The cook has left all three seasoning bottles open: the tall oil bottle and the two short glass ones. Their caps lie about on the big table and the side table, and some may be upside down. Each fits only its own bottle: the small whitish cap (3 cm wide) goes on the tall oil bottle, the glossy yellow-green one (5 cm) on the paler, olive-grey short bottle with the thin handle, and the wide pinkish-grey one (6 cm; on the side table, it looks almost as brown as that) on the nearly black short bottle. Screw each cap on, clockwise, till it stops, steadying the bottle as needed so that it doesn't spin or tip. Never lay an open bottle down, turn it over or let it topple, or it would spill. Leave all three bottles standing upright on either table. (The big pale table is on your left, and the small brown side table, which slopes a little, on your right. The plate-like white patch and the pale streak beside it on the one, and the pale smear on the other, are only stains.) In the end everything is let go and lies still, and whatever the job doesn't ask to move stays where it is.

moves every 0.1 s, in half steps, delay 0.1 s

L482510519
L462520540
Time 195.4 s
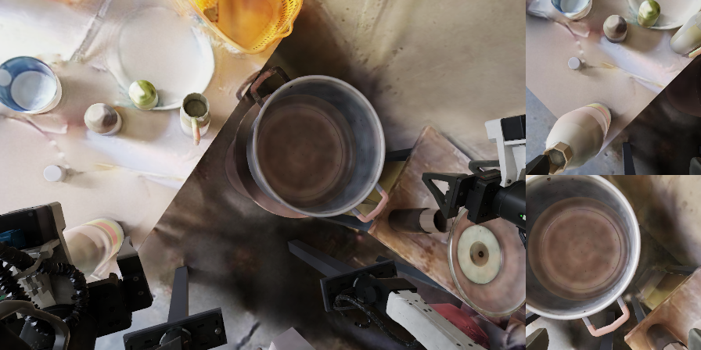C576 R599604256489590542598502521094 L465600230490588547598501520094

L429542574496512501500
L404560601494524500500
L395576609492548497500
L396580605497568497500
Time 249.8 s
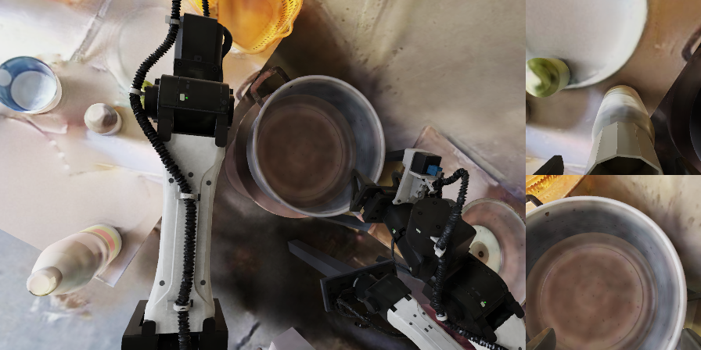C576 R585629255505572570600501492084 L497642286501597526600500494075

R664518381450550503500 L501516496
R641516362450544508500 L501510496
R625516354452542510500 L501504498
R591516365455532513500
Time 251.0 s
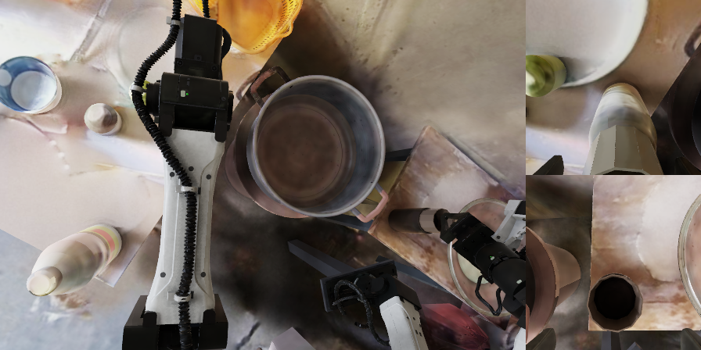C576 R632630227529589535581495442084 L497644285502597523600500493075

R480506474488498510500
R481506476488498509500
R485508477489500507500
R489508483492500505500
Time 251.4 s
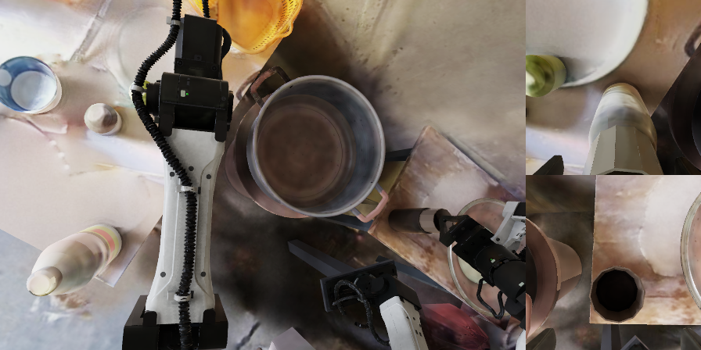C576 R631630226527591533582496443084 L497644285502597523600500493075

R493506489494500504500
R498502495
hold
hold
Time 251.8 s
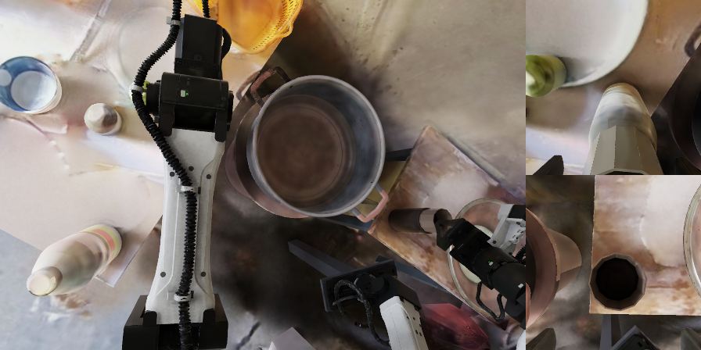C576 R629631224525592530583496444084 L497644285502597523600500493075

hold
hold
R504518506 L500498500500500500460
R507536509 L500498500500500500460
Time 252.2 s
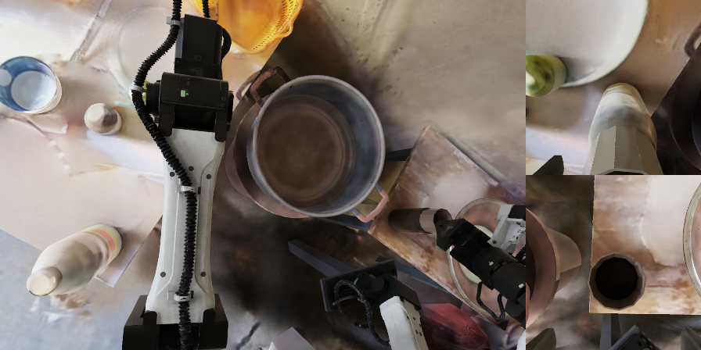C576 R629631224525592529583496444084 L497644285502597523600500493066

R513560517 L500498500500500500460
R519576524 L500500500500500500460
R523576532 L493478491497520503460
R527570537506500496500 L485458482494542506460
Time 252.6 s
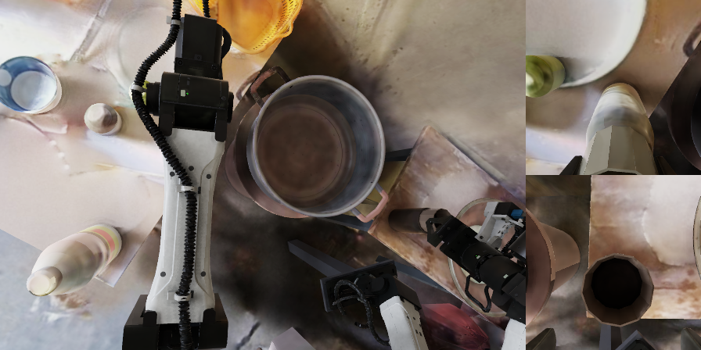C576 R630639224523593527582496444084 L498644285502597523600500492047

R524556534508500495500 L456452439490582509490
R521542531508500495500 L424448398490612509490
R517526523508500495500 L400452366495632509490
R511516517506500496500 L393442344498644506490
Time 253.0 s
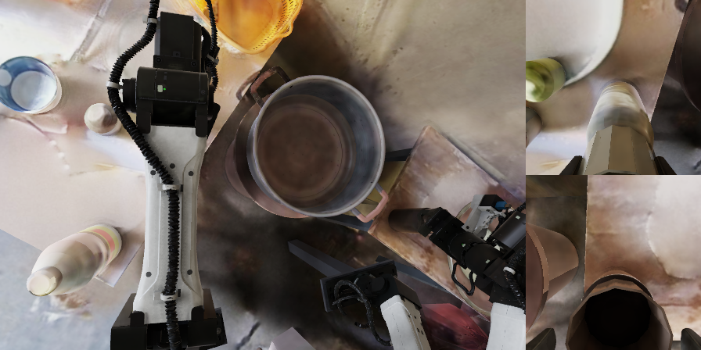C576 R632647228524593528582496443084 L491643278506599514590500457047

R507512509 L402442348506648500490
R504514506 L420444363513652492490
R503514503 L441456381517636487490
R503514503 L458466393518622485490
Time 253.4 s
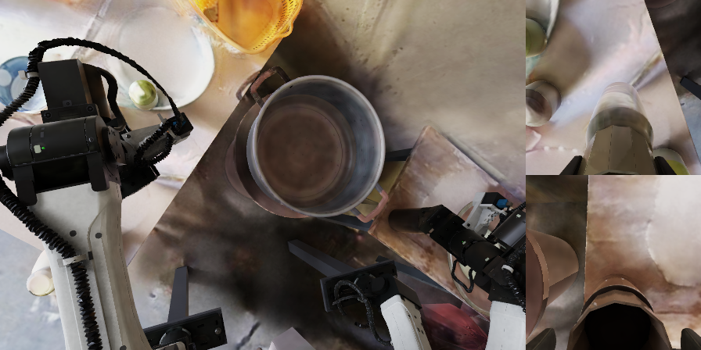C576 R633647229525592529582496443084 L471639257512599505547499412047

R501512503 L482480421517594487490
R501508503 L503488444515572488490
R502504501 L519488466510548489490
L519486482508528490490
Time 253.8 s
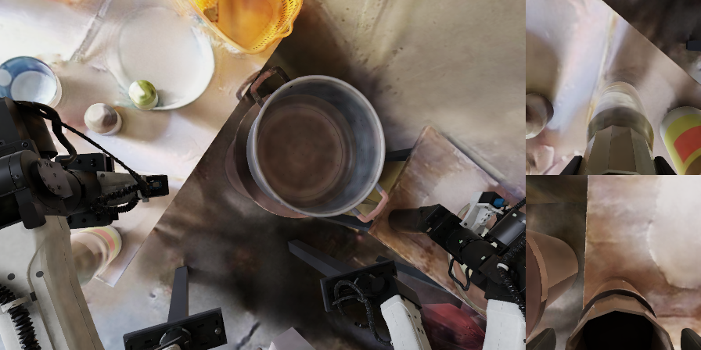C576 R634649229525592530582496443084 L464641247518598502506501400047

L519490490505516491490
L515498493501508492490
L513506494497504490490
L511514498495502490490
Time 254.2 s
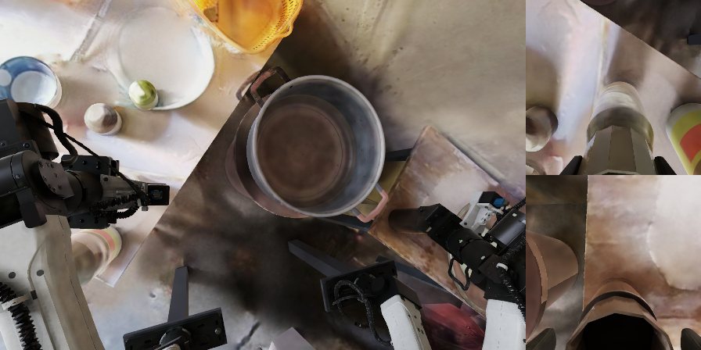C576 R634649229525592530582496443084 L465641247519598502496502400047

L511518500493500489490
L510514502495500490490
L511502500499500491490
L511502500499500491490
